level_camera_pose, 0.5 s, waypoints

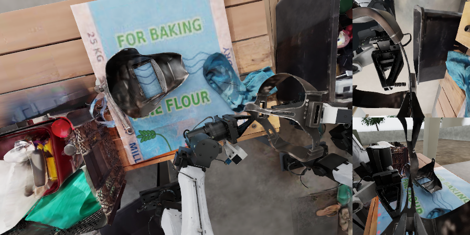R 313 408 -58, -99 12 4, 4 5 100, 12. L 267 452 -90, 95 3 32, -3 100 2, 3. Camera 623, 10 98 -18, 99 -10 0
R578602235401512504504505600012 L567613227595503532497600502003

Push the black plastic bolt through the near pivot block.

R577606236401514502504510599000 L567613227595503532497600502000
